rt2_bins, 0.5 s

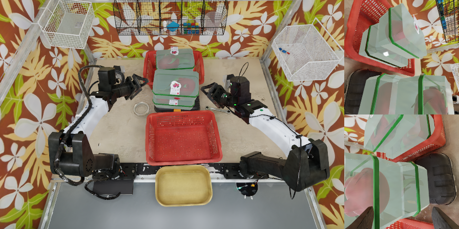R 316 -127 199, 63 60 -49, -6 -59 -80, 70. L 352 171 216, 59 -68 -45, 0 -55 84, 70. Camera -185 27 887, 49 1 -87, 0 -100 -1

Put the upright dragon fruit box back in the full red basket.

0 125 136 121 130 127 126 62 126 119 125 125 127 128 62
